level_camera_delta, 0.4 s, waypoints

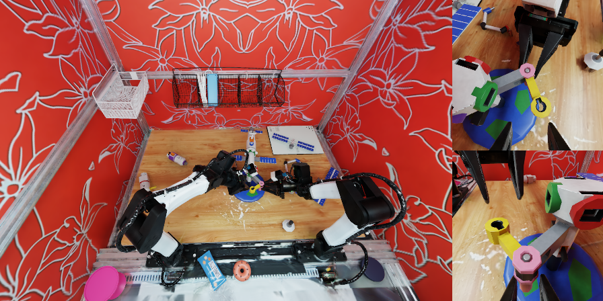R 182 767 419, -96 26 10, 10 -3 99, 24. L 90 711 397, 71 68 17, 23 1 -97, 36. Camera 863, 0 77 64, 100 -1 0

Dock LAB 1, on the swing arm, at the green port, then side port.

R540492495493505496499 L437506492495481498535
